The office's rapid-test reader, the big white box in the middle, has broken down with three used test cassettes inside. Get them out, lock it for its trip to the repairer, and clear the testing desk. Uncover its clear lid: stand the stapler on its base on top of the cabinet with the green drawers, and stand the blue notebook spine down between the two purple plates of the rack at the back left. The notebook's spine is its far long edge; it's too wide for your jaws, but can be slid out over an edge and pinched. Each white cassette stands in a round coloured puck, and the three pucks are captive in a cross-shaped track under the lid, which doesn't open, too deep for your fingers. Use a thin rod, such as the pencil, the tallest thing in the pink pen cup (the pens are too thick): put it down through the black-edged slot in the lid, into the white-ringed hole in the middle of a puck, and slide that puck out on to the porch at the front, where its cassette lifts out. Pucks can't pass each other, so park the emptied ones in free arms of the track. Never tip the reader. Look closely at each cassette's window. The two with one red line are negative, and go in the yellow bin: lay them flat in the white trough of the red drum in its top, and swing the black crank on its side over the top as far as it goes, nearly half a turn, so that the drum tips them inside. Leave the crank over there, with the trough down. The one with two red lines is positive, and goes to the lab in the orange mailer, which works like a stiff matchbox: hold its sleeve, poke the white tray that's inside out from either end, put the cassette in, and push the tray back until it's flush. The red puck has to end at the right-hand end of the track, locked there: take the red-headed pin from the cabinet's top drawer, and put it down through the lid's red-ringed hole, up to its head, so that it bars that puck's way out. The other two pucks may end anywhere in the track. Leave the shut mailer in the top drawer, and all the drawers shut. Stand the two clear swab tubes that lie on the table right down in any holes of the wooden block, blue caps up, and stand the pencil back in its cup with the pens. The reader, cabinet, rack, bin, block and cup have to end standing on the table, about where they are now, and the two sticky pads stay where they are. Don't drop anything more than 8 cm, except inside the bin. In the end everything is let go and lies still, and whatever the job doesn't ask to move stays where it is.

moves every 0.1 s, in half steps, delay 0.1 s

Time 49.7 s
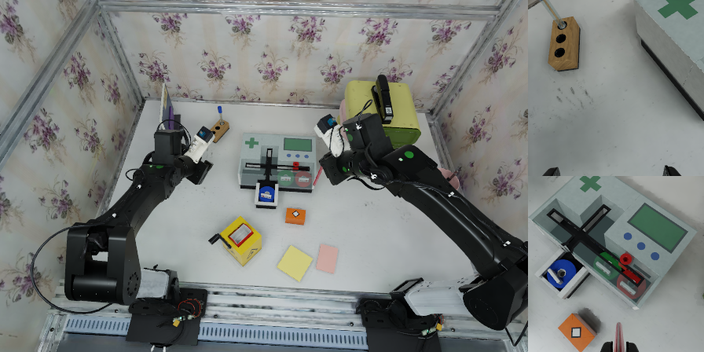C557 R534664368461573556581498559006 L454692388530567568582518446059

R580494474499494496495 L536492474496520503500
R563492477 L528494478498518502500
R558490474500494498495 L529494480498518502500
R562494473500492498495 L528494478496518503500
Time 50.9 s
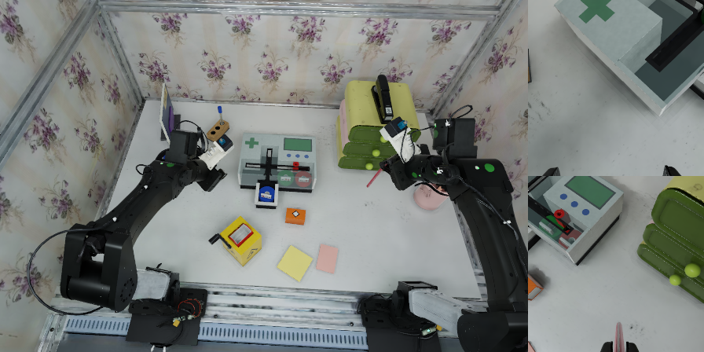C557 R570660363464572559583495556006 L466692380538574556568519430059

R487496484498490502495 L547504470491526506500
R489494488498494502495 L549510468489528508500
R491494487 L549518468487526509500
R494494491 L548524466486526511500
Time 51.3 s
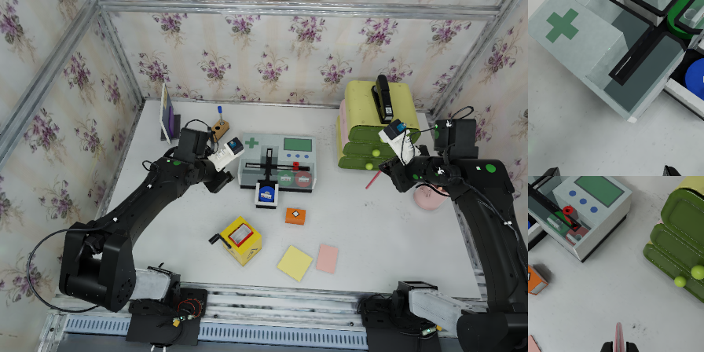C557 R569661362462573557580495559006 L473690377542576550559519422059

R494492493 L547524468486526511500
R497490496 L545524470486526511500
R498490500 L543524473486526511500
R500492502 L543526473486526511500
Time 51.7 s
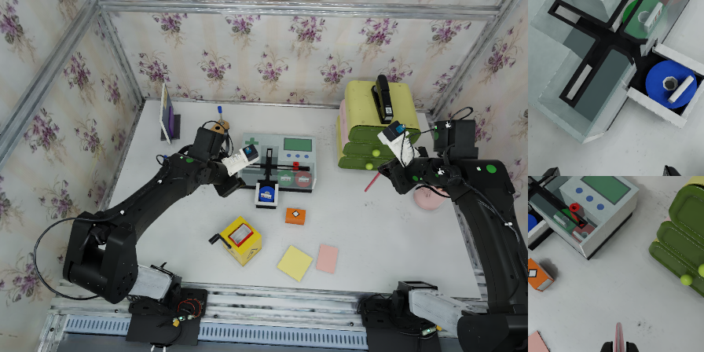C557 R568660360461573556580496560006 L482692372545580541548517414059

R500496502 L545528470486526513500
L545528470486526513500
L545528470488526513500
L542528473488524513500
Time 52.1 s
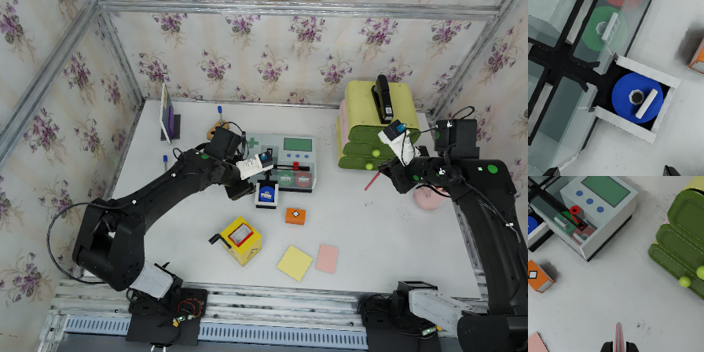C557 R568660360461572557580496560006 L490695369545584531535515408059

L542528473486524513500
L542528473486524513500
L542528473486526513500
L541530469486526513500
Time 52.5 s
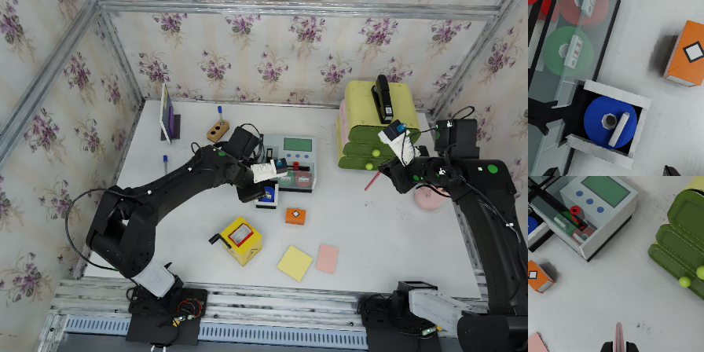C557 R568660360461572557580496560006 L498697366544587522523513404059

L541530469486526513500
L540530467484526513500
L540530467484526513500
L538530468484526513500
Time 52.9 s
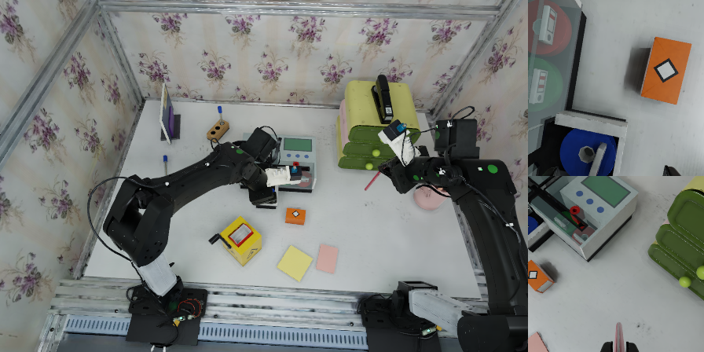C557 R568660360461572557580496561006 L506699363542590513510510401059

L523526473486520511500
L517524474487518509500
L515524473487516509500
L521524473486518509500
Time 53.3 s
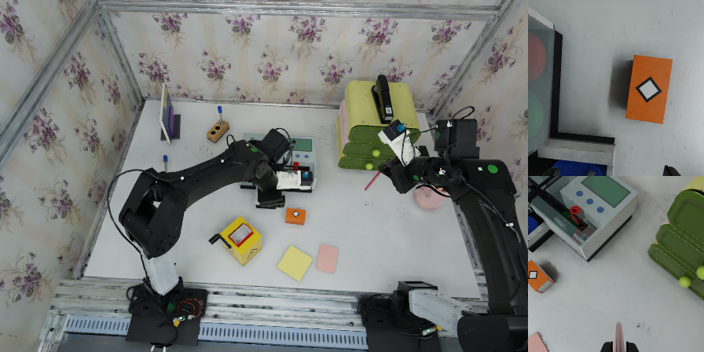C557 R568660360461572557580496561006 L511701361539592507501507400059

L521524473486518509500
L515524474485516507500
L505520476487512507500
L505520476487510505500
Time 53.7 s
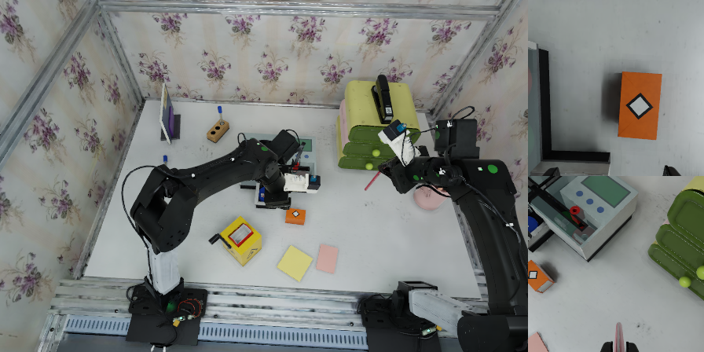C557 R568660360461572557580496561006 L515702359537593503495505400059

L507518476487510505500
L511520475487512505500
L513522475487512505500
L507520476487510505500
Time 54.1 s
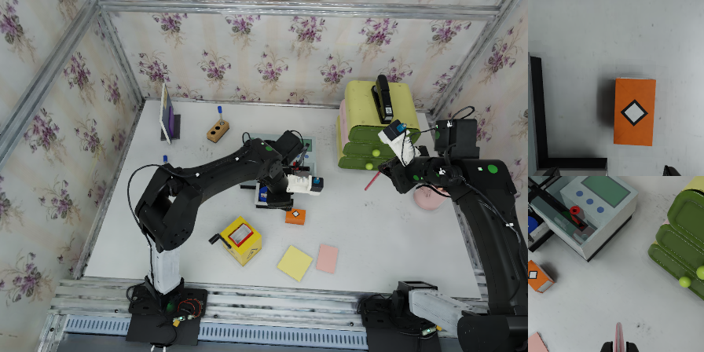C557 R568660360461572557580496561006 L517703358536593501492504400059

L502518479487508505500
L498516482488506502500
L496514482488506502500
L496516482488506502500
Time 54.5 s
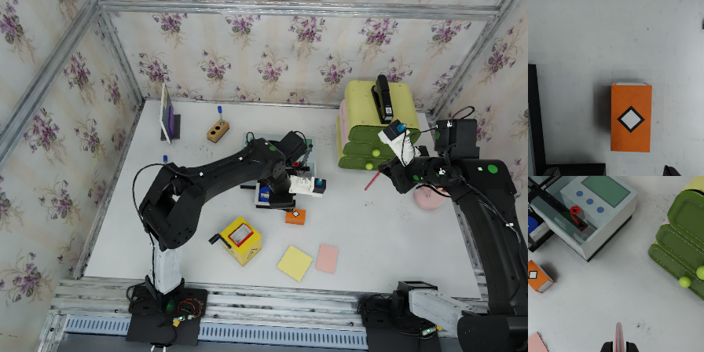C557 R568660360461572557579496561006 L518703358535594500490504401059

L496516482488506502500
L497514484490504502500
L498508490494502501500
L499502494
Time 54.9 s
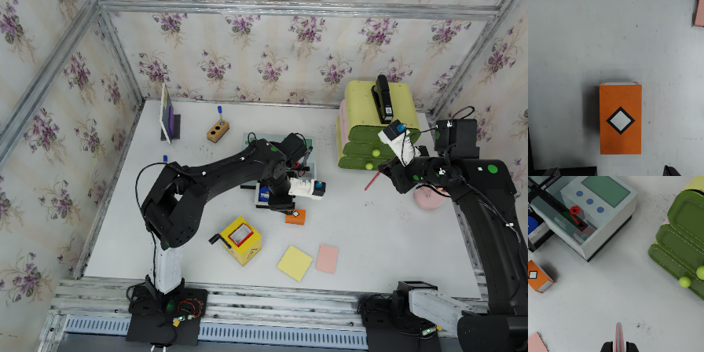C557 R568660360461572557579496561006 L518705356534594495488500401059

hold
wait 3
L506522499
L514542497
L514542497
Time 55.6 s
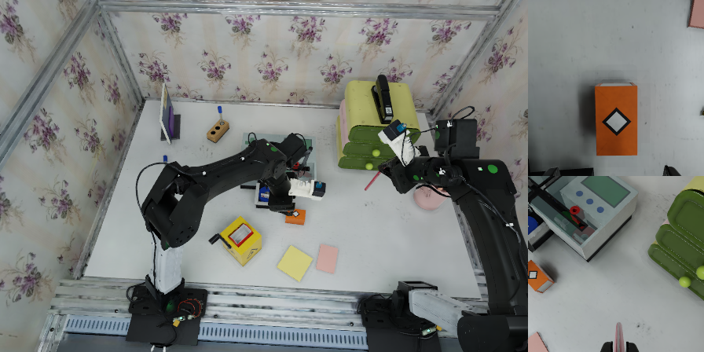C557 R568660360461572557580496560006 L518706355534594494487499401059

L514548497
L516542501
L517540503
L513532502
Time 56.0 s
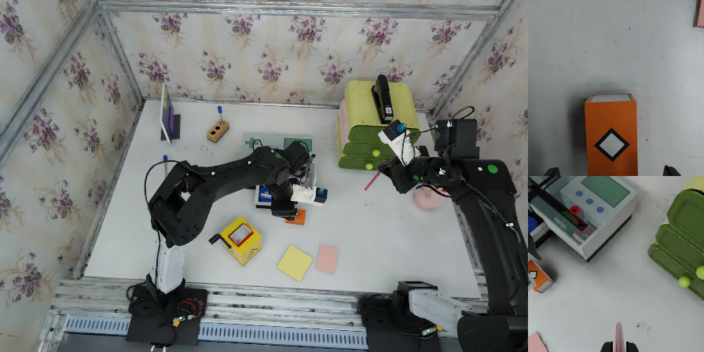C557 R568660360461572557580496560006 L520712354533594493485498401059

L509530502
L509526502
L509528502
L508528500
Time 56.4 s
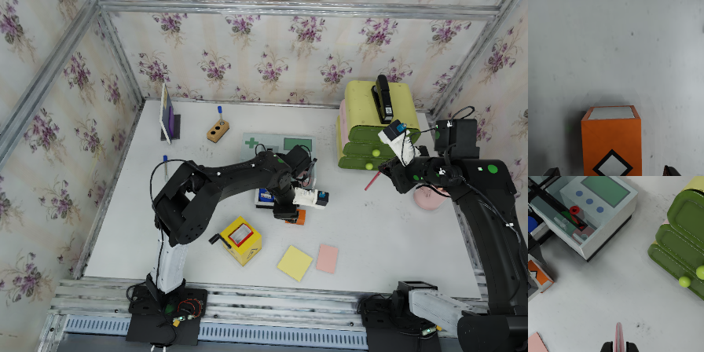C557 R568660360461572557580496560006 L522715354534594494485499401059

L506528501
L504526501
L504526501
L500520502
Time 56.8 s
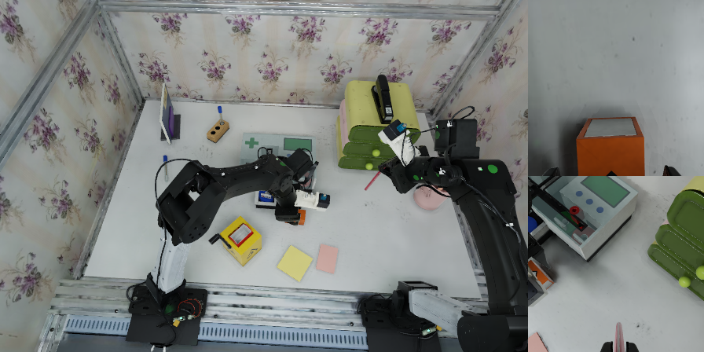C557 R568660360461572557580496560006 L523718354534594493485498401059

L500516502
L498512502
L498510500
L496512501
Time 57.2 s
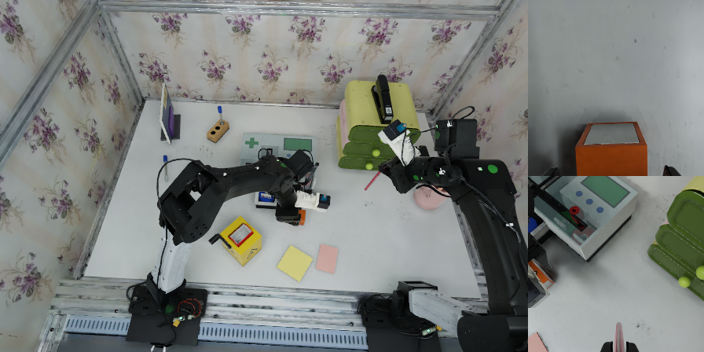C557 R568660360461572557580496560006 L523719354535594494485499401059

L496512501
L496510501
L498506502
L498502502
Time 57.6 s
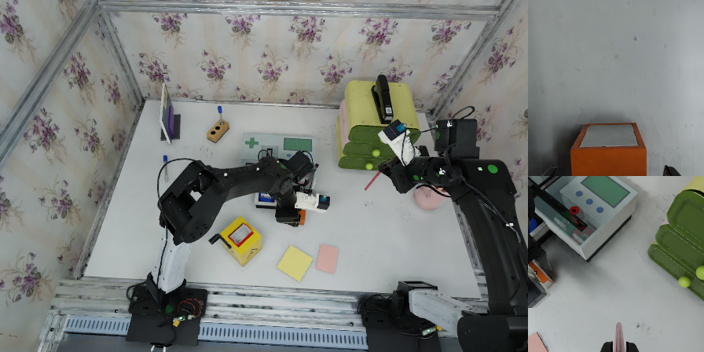C557 R568660360461572557580496560006 L523720354534594494487498401059

hold
hold
hold
hold
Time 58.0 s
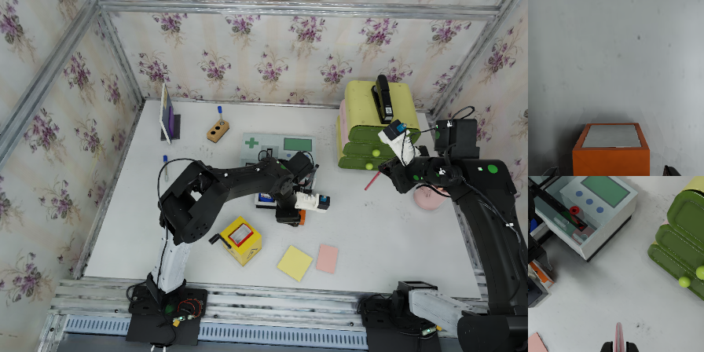C557 R568660360461572557580496560006 L523720354534594495487499401059

hold
L500500500500502500460
L500500500500502500460
L500500500500502500460
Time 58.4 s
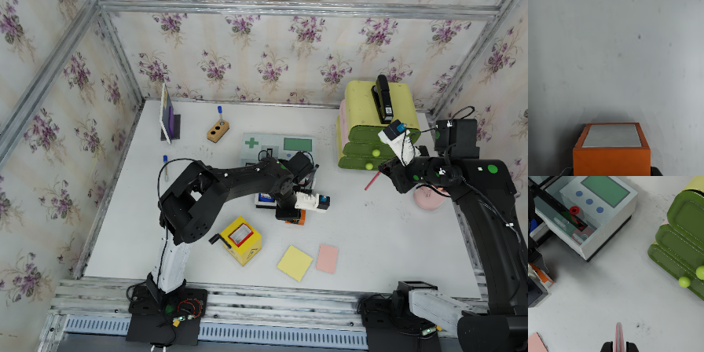C557 R568660360461572557580496560006 L523721354534594495487499401037

L500500500500502500467
L500500500500500500467
L500500500500500500467
L498470500501496494490
L498440502502492487490
L496420503503490485490
L500402502507482472490
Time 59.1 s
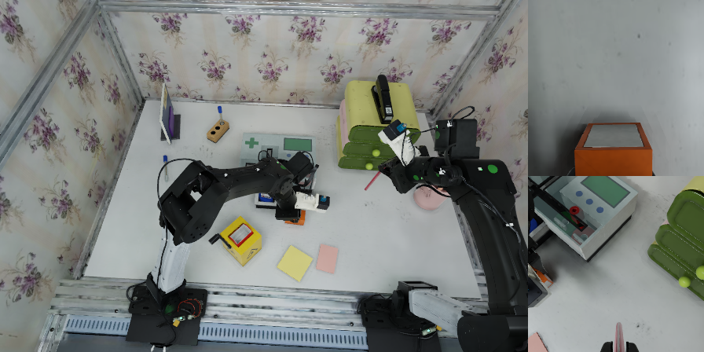C557 R568660360461572557580496560006 L523720354534594495488499401034

L505394503511476461490
L507402505513470453490
L515410513514468446490
R473490509491498508495 L522416520516470446490
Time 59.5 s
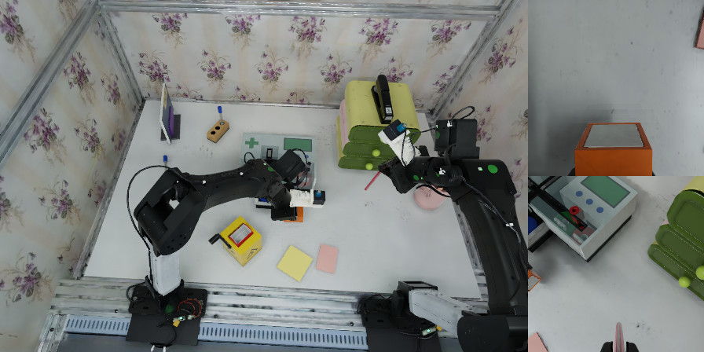C557 R568660360461572557580496560006 L520711352544590502498503400034

R447480519483496516495 L529418523516472448490
R427474525476496521495 L531416524516476450490
R423478522470496524495 L529416525516476450490
R423480513465498528495 L527414521517478452490
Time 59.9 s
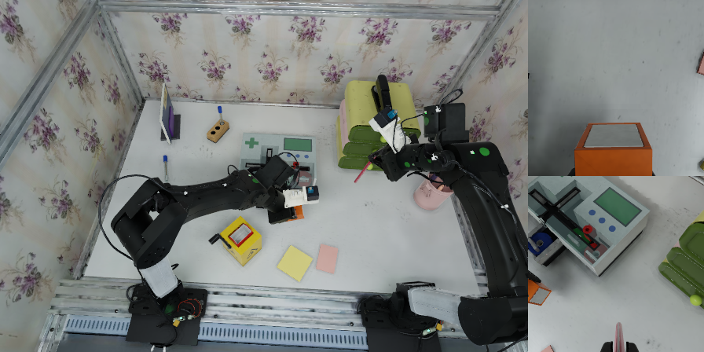C557 R560655366455572553578502563006 L521707352556582512512507401034

R424480509463498528495 L525416522517478452490
R422480508461498528495 L521416522519478451490
R420482506459496529495 L515420524521476451490
R422484506460496526495 L511422524521476453490
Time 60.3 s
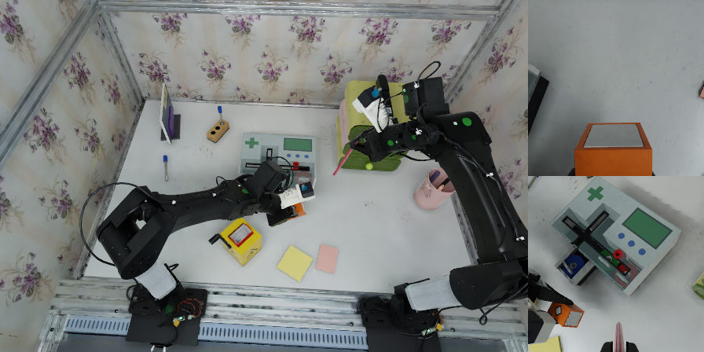C557 R548649371446572543575519563006 L521704352566572521523507403034

R419486504458496527495 L504422530523474452490
R419488502458496527495 L500420533525474450490
R422490499458496527495 L497422533523474451490
R436516486465496519495 L498418531525474450490
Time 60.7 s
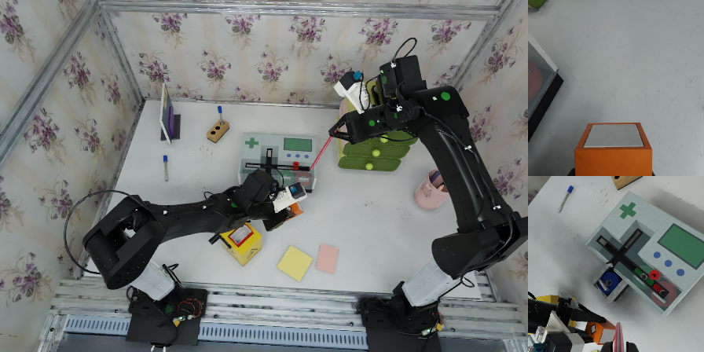C557 R535645376436570532571536561006 L518703352572563530534507406034

R452534477472498514495 L500412531525474450490
R464544473477498509495 L498410531527476450490
R476532480485498507495 L504410530524482456490
R487506486495498507495 L502408528525480454490
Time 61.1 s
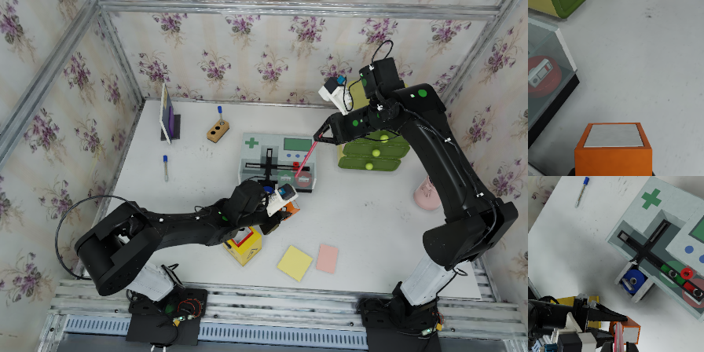C557 R528650374433571522569547555006 L516702353575552540544505410034

R494492489500498508495 L499406527525478454490
R495492487499498506495 L493408524525476454490
R497494484497498507495 L499410525523480461490
R497496484497496505495 L500406522523482461490
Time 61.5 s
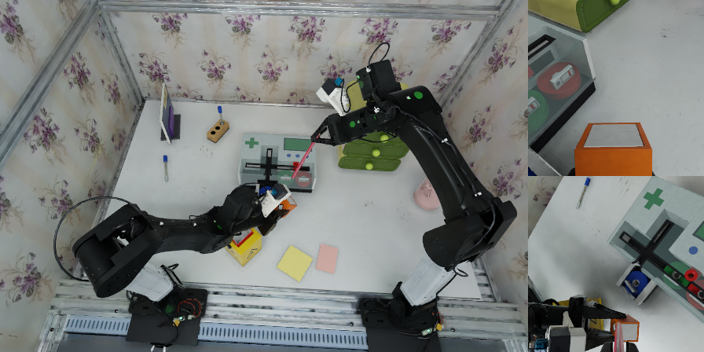C557 R527650375432570523568549555006 L513701354576543549553504415034

R497496486 L500408518522484459490
R498498492 L493412516522482459490
R501500494 L493414516522482459490
R501502496 L497416515521484463490
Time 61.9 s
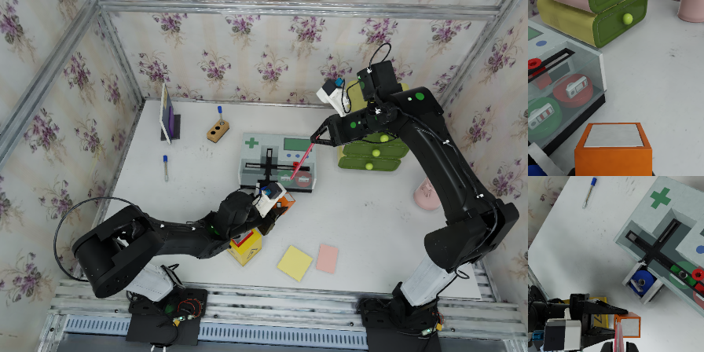C557 R526650373430568521566550555006 L512698355576534555558502419034

R501502496 L501420514520488467490
R504504497 L503428514517492472490
R504504497 L502436512514494477490
R502504498 L502442510513496481490
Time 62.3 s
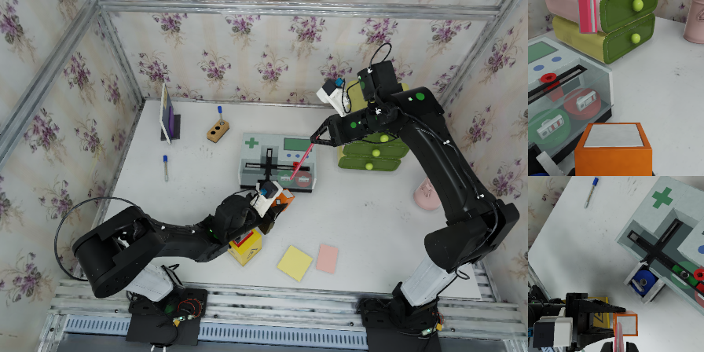C557 R526649373430568521566551555006 L512694356576527559561501421034

L502448508511496484490
L504450507511498484490
L503456505509498486490
L503468504508500490490
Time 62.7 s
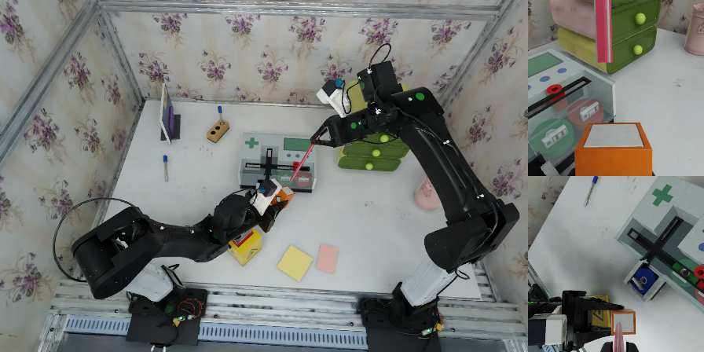C557 R526650373430569521566551555006 L512691357576522561563500422034

L500480502505500495490
L500492502
hold
hold
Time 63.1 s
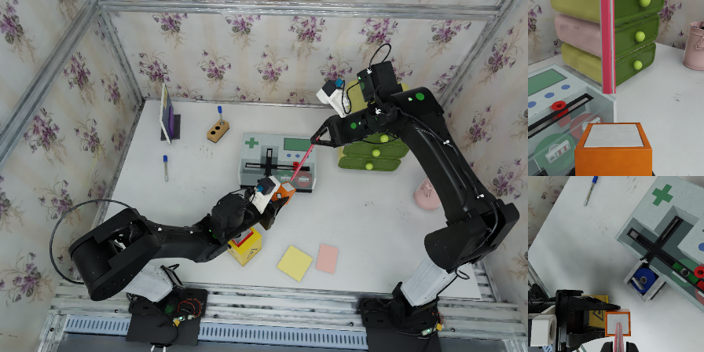C557 R526650373430569520566551555006 L512687357577517562563499422034

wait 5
R496510493
R493520483
R484532481
R477534488507502503495
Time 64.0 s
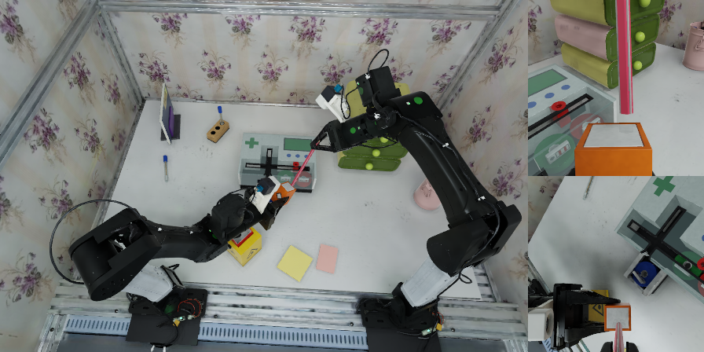C557 R526653370431570518566552555006 L512687357577517562563499422034

R475532497509504502495
R473534499505504503495 L502494502
R472532502 L504484501505500495490
R476528503 L506478501507500493490
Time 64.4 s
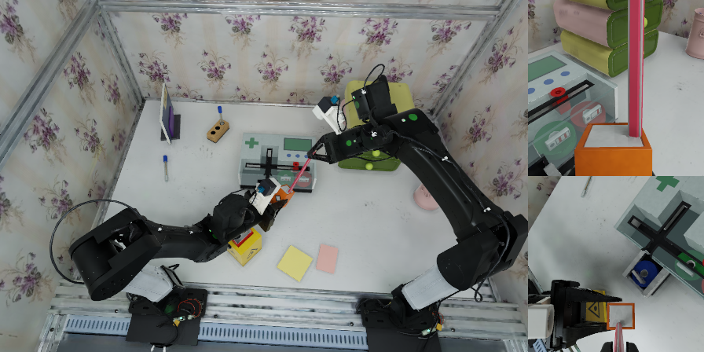C557 R524658367430569521566549557006 L512690357576521562563500423034

R482524504 L504482501505500493490
R487518505 L502490502
R489520504
R488518502
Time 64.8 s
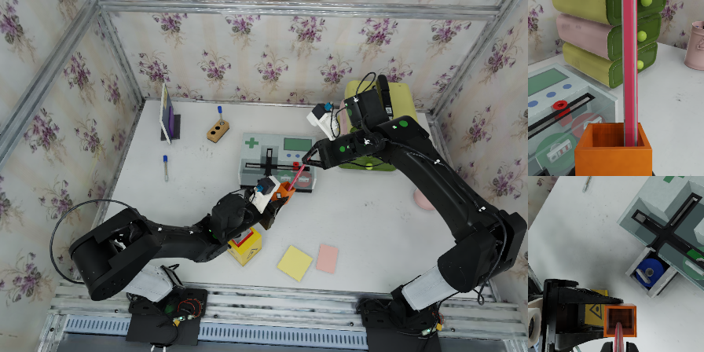C557 R522662366430569520565551557006 L512687357576517562563500423034

R491516504 L500504500
R491516504 L500504500
R491510506
R493506506 L500504500
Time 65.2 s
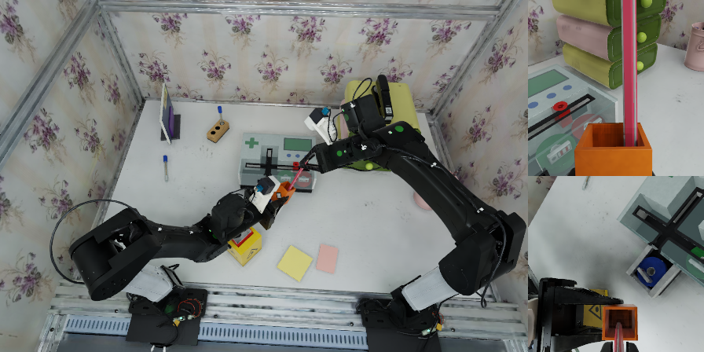C557 R520664365430568519565551557006 L512687357576516562563500423034

R495502507
R495502507
R496502509
R495502507 L500504500
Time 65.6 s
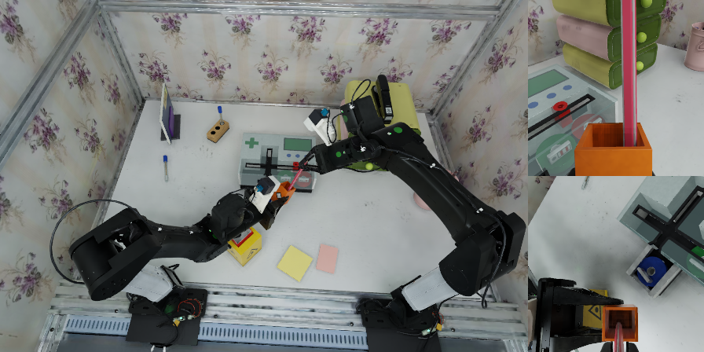C557 R520665365430569520565551556006 L512687357576516562563500423034

R497502507
R497502507
R499502504
hold
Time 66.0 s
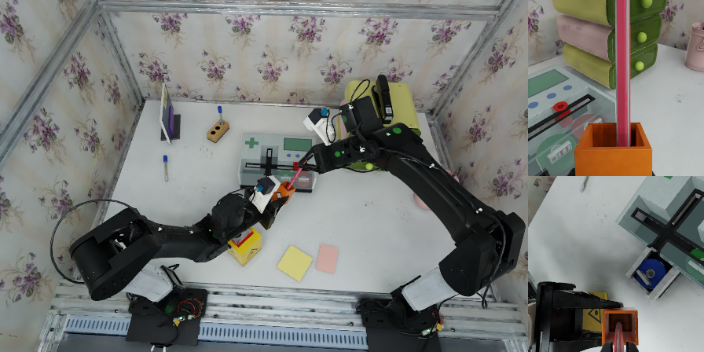C557 R520665366430568521566550556006 L512687357576516563563500423034

L500504500
L500504500
L500504500
L500504500
R512476510
R524452520
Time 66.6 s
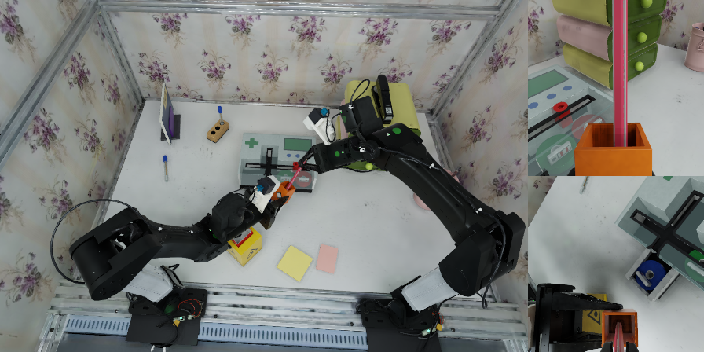C557 R520665366430568521566550555006 L512687357576516563563500423034

R535426530500502500495
R547418529502500498495 L498506498
R552428516501498494495 L498506498
R550446504498494492495 L498506498
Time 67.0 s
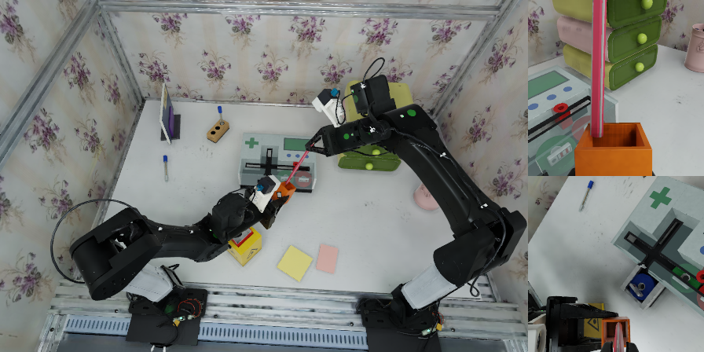C557 R525653372431567527568548555006 L512687358576516563564499423034

R560474492507496482495 L509516502495508515490
R571496486515498474495 L522526506489518529490
R582508481522500469495 L532532508488526539490
R592500481532502465495 L536540505487532547490
